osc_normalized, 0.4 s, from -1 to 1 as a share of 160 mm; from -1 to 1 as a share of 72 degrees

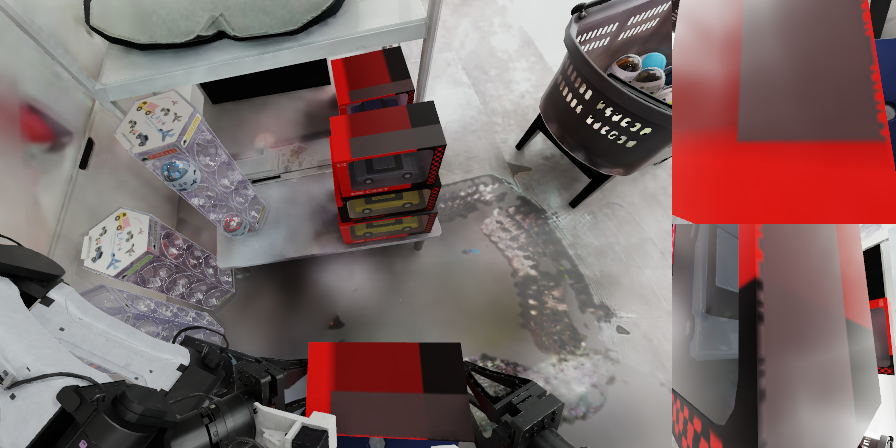R 99 -87 458, 47 66 -59, 67 17 73, 50. L 44 114 451, 48 -51 -71, -87 -23 -43, 50. Camera 95 24 916, 36 22 -90, 26 -96 -13

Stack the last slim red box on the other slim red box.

[0.320, 0.024, 0.240, 0.004, -0.018, 0.052, -0.07, 0.271, -0.043, 0.254, 0.035, -0.016, 0.013, -0.05]
